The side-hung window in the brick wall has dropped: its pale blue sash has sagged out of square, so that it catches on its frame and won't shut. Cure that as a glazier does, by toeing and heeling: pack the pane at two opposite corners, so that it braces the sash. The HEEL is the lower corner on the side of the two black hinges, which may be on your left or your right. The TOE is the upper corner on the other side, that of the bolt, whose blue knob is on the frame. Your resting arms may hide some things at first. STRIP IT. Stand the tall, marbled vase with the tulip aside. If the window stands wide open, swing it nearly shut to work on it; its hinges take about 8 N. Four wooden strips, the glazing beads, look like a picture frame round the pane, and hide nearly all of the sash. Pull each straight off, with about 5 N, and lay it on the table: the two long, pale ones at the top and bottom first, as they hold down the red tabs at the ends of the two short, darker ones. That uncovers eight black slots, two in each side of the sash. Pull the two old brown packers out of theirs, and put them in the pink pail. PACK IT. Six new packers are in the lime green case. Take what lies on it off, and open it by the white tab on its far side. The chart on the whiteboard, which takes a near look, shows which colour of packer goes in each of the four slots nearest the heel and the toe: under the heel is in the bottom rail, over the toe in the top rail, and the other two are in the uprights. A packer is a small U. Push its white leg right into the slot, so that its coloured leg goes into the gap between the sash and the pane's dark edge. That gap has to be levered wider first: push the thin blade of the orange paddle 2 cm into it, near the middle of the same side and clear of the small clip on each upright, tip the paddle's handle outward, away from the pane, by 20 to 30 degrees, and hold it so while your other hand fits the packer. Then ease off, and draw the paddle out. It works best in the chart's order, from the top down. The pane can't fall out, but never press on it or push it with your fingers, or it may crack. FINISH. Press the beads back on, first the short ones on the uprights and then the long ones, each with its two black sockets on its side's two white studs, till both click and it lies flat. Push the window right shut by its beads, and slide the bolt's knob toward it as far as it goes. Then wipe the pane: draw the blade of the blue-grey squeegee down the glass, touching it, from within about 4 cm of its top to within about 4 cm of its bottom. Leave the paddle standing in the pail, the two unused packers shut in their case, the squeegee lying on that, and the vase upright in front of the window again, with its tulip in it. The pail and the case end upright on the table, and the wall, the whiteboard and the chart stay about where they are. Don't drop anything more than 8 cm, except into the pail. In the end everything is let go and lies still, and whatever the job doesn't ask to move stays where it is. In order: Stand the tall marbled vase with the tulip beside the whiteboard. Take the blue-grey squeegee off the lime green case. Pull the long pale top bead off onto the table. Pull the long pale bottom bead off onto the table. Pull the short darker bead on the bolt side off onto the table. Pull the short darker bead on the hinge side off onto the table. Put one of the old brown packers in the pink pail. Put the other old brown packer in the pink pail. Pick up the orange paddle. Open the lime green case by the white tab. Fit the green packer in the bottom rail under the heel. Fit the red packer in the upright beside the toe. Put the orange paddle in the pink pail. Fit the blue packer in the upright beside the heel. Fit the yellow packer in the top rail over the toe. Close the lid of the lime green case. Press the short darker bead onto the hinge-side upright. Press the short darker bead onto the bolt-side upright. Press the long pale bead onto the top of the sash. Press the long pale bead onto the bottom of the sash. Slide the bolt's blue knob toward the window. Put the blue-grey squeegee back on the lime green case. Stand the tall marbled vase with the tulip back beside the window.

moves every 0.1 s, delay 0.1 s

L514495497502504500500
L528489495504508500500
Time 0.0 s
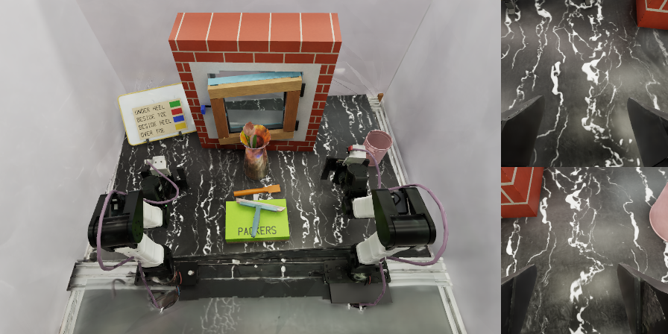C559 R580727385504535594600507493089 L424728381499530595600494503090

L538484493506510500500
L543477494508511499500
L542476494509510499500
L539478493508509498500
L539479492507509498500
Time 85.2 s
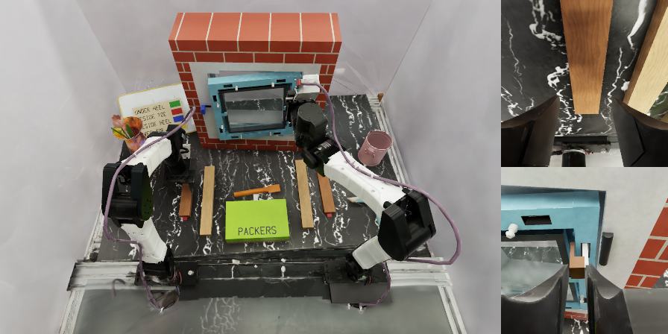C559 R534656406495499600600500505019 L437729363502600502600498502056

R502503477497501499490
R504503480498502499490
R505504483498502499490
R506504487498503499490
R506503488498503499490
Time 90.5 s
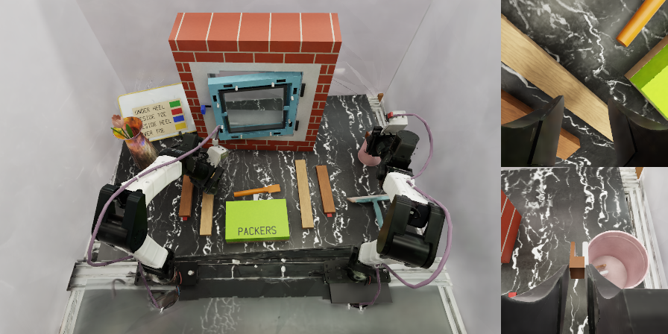C559 R605700397501531595600502499019 L464724363542588523572483432047

R535505509505497497490 L534485501515523486500
R538504511505498496490 L537484501516525485500
R525493511506497496490 L538483501517526485500
R514482511507497495490 L538483501517526485500
R506479509507497495490 L538482500517527484500
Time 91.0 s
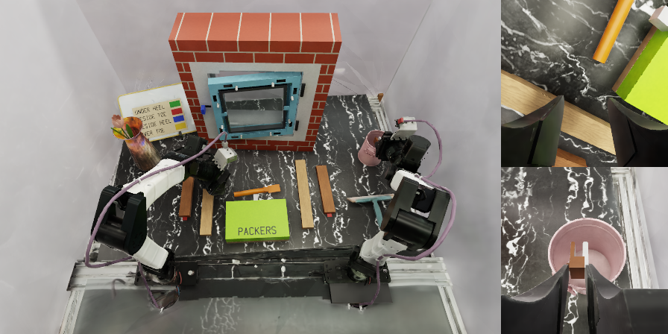C559 R616709398501533594600503498019 L473723363556580521553485416047

R505478508507497495490 L538482500517527484500
R505478507507498495490 L536485499516525485500
R505480507506498496490 L535490498515524485500
R506482506505499496527 L530500497512521487500
R505487503504500497527 L525508498510518489500
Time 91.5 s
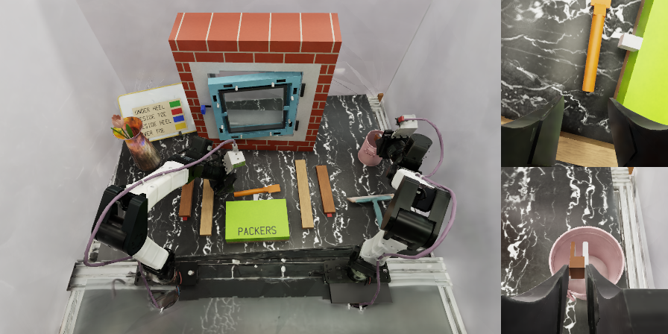C559 R616706400499530595600501501019 L484720363571569517528495404047

R503494501502500499525 L519508498507513491500
L515508498506510493500
R499501498 L512505499505507493500
R499502498 L510506499504506494500
R499502498 L509507498502505494500
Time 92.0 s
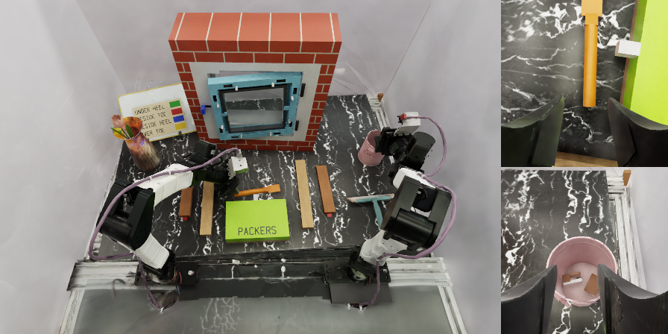C559 R617703401499527596600499502044 L487724364575565514518499402047

R499501499 L509506498502505495500
R499501499 L508505497502505495500
R499502499 L508505497502504495500
R500502498 L508504496501504495500
R500502499 L508502496501504495500
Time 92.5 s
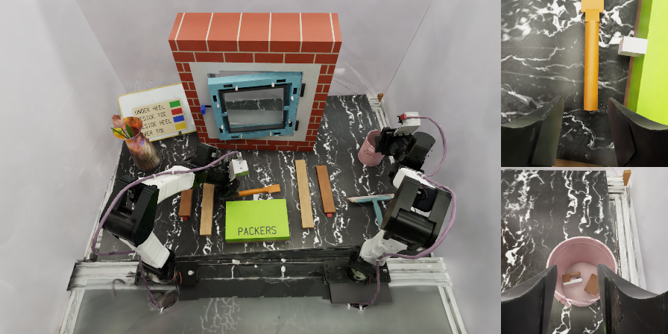C559 R617703401499527596600499502044 L487728364575565514518500402047

R500502499 L508499497501504495500
R500501499 L508498496501504495500
R500501499 L507498495501504495500
R499502499 L507498495500504495500
R500502499 L506498495500504496500
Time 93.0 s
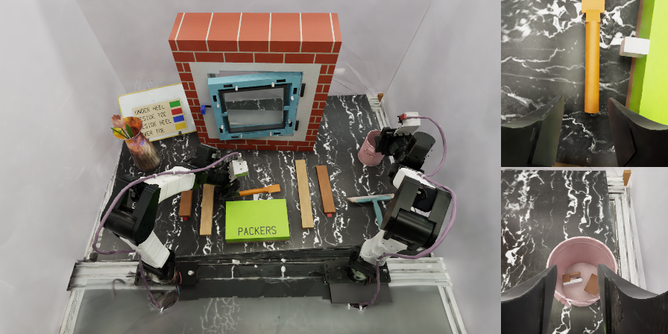C559 R617703401499527596600499502044 L488729364576563514517500401047

R500501499 L505497498501503497500
R500502499 L503498499
R499501499
R499501499
hold
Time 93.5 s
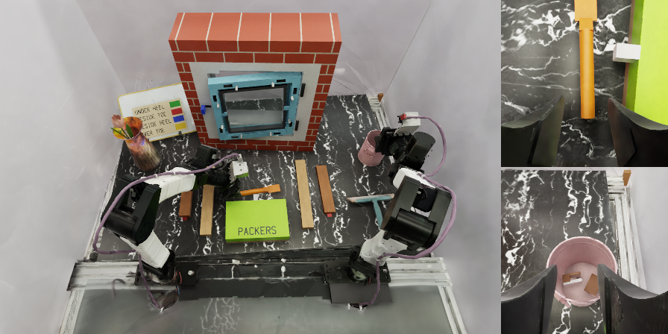C559 R617703401499527596600499502044 L489728363579560511514501401047

hold
hold
L499506500
L499511500
L499515500
L500515500
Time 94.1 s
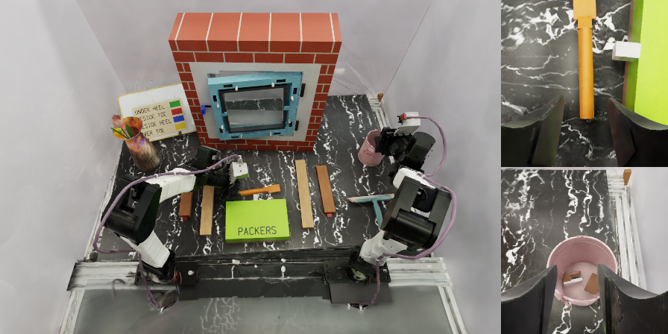C559 R617703400499527596600499502044 L489730362579561511514500401047

L501512502
L501506503
L501507502
L500509500
L500511499499499501500
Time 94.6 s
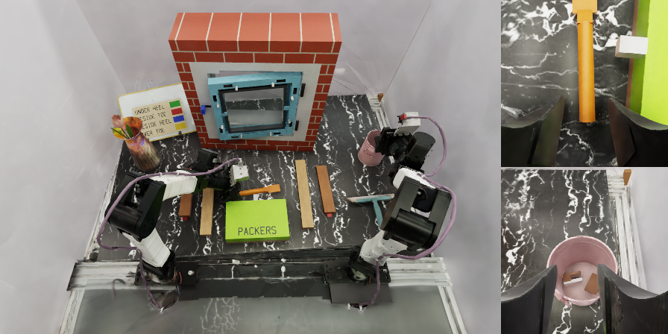C559 R617703400499527596600499502044 L489733363579560512514501401047

L499512498
L498511497497498502500
L498510495497498502500
L497509494496498502500
L497509494496499503500
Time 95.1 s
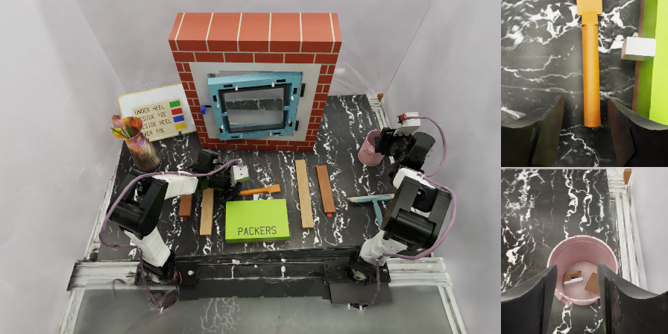C559 R617703400499527596600499502044 L490734364580558514514504401047

L497509493495499503500
L497509493495499503500
L497509493495499503460
L497509493495499503460
L497506496496498502465
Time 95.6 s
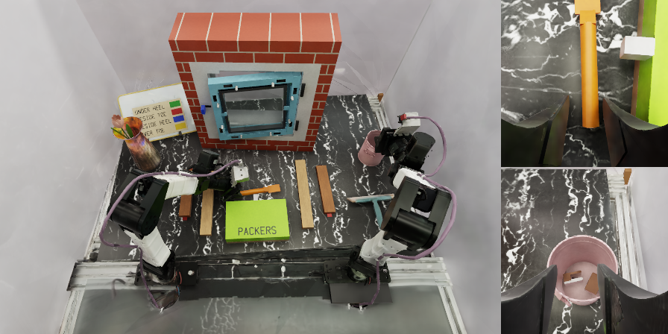C559 R617703400499527596600499502044 L490735363580559512513503401026

L496502499498498502484
L496503499498498502484
L496502500499498502484
L496502500
L496502500
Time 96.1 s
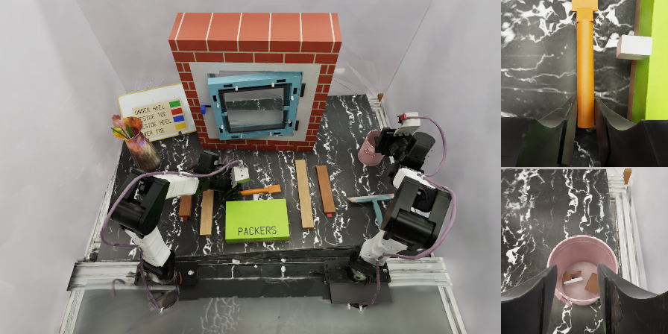C559 R617703400499527596600499502044 L490736363580559512513501401017

L496502500
L496502500
L497502500
L498501500
L498501500
L498501500
L498501500
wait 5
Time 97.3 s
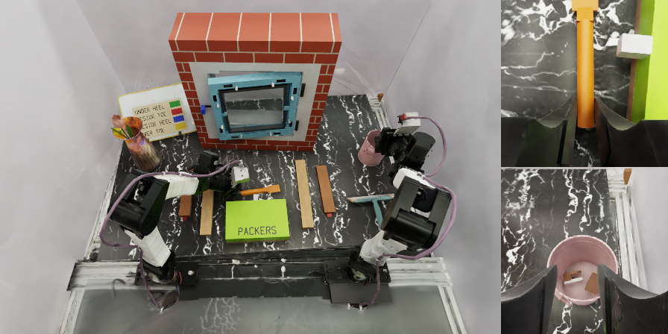C559 R617703400499527596600499502044 L490736363579560512514501401017

hold
R486499495495500499500 L499492500
R472498490490500499500 L499484499
R461497485486500499500 L499475499
R468499487488500499500 L503475501
